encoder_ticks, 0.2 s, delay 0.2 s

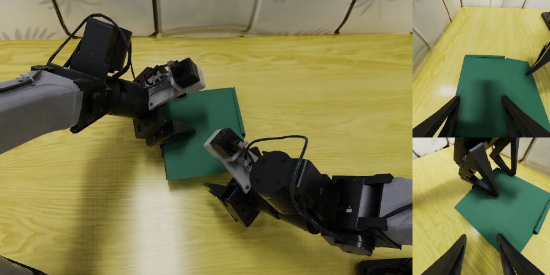R joints 67 84 33 10 15 12, 181 14 65, 52 57 -64, 74 -68 0, 54. L joints -23 94 49 -10 42 46, 297 70 75, 13 -77 -63, -99 -15 -2, 74. Camera -15 83 642, 42 -8 -91, -7 -100 6
2805,3003,2420,2167,2218,2188,54,1792,3120,2605,1937,2526,2569,74

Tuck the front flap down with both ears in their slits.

2811,3009,2411,2185,2234,2191,55,1793,3123,2602,1920,2522,2567,75
